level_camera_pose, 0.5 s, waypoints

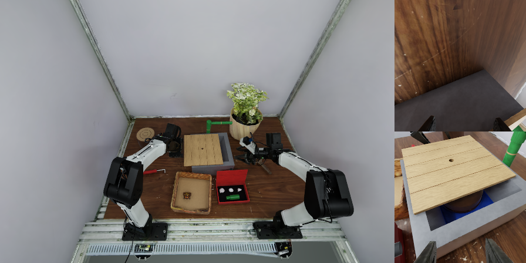R 215 725 461, -83 46 32, 36 0 93, 54. L -100 765 514, 26 86 43, 2 -45 89, 60. Camera 873, -1 76 65, 100 1 0
R554681365417546532536500593054 L475691379526586543502455589060

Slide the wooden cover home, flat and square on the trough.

R554681365417547532536500593055 L484694379525588539500459591061
